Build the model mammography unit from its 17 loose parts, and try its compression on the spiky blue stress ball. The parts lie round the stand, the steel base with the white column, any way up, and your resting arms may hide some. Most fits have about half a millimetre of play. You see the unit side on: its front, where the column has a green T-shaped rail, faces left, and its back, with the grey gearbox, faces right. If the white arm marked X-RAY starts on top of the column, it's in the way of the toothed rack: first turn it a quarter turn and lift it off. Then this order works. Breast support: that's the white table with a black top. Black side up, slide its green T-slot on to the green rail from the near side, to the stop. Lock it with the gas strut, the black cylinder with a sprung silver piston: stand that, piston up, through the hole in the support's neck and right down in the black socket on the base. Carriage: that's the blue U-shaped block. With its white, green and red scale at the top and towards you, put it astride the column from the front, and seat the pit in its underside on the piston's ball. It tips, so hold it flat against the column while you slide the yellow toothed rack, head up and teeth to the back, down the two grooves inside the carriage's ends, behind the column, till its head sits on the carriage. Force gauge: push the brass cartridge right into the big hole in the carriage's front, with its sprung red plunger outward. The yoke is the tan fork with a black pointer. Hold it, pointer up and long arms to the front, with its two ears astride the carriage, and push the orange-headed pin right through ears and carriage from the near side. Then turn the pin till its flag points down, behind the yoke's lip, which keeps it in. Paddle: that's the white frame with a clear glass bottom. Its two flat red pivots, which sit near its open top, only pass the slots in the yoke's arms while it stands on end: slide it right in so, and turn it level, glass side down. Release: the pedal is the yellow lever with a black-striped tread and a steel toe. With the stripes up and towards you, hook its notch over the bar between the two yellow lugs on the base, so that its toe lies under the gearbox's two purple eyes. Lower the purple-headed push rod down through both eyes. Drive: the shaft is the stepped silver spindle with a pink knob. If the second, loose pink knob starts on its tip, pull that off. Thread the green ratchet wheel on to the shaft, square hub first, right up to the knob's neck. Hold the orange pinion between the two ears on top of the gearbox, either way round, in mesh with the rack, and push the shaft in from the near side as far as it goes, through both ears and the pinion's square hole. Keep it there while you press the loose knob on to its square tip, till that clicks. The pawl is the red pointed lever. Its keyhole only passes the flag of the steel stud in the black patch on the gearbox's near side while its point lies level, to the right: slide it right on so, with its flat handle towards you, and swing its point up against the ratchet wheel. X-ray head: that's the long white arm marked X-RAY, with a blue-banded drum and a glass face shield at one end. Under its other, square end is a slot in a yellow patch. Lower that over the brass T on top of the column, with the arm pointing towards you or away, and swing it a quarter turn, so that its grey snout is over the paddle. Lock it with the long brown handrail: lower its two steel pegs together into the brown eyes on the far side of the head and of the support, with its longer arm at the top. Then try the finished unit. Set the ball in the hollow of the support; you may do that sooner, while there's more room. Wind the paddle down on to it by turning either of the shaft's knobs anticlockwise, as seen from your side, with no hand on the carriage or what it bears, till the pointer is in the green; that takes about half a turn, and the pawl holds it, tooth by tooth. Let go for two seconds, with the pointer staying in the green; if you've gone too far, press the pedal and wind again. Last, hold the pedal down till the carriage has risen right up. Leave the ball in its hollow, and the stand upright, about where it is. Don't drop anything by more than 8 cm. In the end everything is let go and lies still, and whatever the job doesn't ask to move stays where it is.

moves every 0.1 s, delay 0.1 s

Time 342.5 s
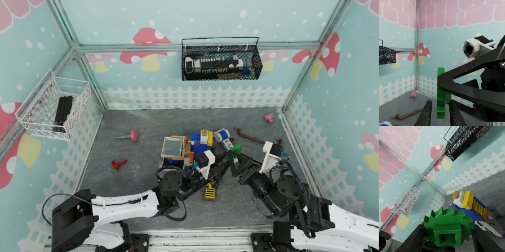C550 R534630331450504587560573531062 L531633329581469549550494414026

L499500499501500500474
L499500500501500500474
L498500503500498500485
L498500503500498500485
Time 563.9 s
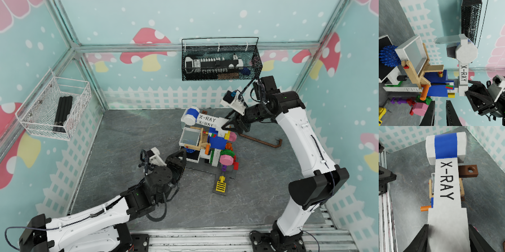C550 R532643371428567519534510594049 L493654347537516592518402510017

R502500501
R502500501
R512506508495508500490
R522513516491515500490
R532519522487521500490
R540525527483527499490
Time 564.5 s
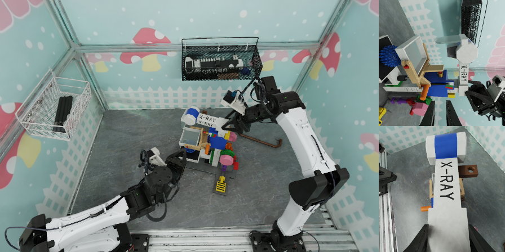C550 R532643371427566519534511593049 L493654347537516592518402510017

R549531532479533498490
R558538535474539497490
R556538531475537495490
R563545530471540493490
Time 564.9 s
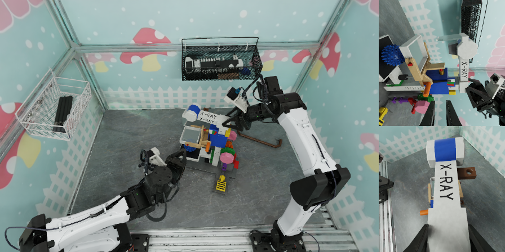C550 R533642375424561522539515591049 L493654347537516592518402510017

R561545525472537491490
R558546520472534490490
R555546515473530490490
R561553516469534490490
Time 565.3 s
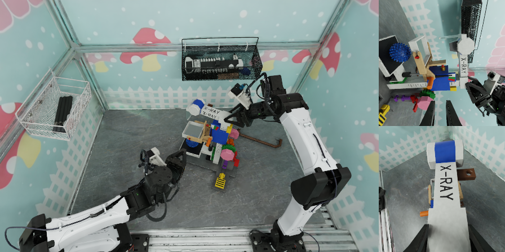C550 R536642379425559528547518587049 L493654347537516592518402510017

R559553514469533490490
R559553513469532490490
R557553510469531490490
R555553508469529489490
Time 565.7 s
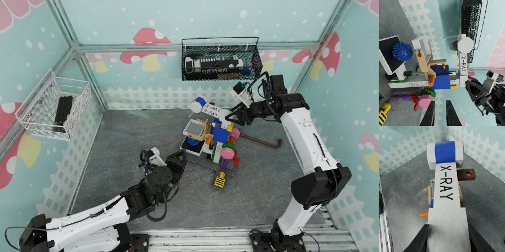C550 R538642381425558531550520584049 L493654347537516592518402510017

R554553506470528489490
R553553505470527489490
R553553505470527489490
R553553505470527489490
R553553505470527489490
R553553504470527489490
R553553504470527489490
R553553504470527489490
R553553504470527489490
R500500500500500500490
hold
R503502501
